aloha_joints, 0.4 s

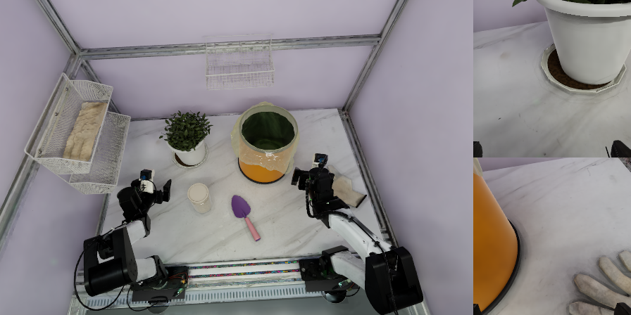R joints 12 65 27 4 16 15, 337 -277 122, 84 -10 -54, -16 -98 -7, 95. L joints 16 81 17 40 26 14, 351 327 91, 91 -20 -37, -23 -97 -4, 95. Camera -90 11 983, 51 -1 -86, -5 -100 -2
[0.281, 1.410, 0.290, 0.699, 0.450, 0.252, 1.00, 0.211, 1.127, 0.477, 0.067, 0.278, 0.264, 1.00]

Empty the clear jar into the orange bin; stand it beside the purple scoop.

[0.400, 1.386, 0.311, 0.496, 0.873, 0.481, 1.00, 0.444, 1.064, 0.697, -0.571, 0.479, 0.596, 1.00]
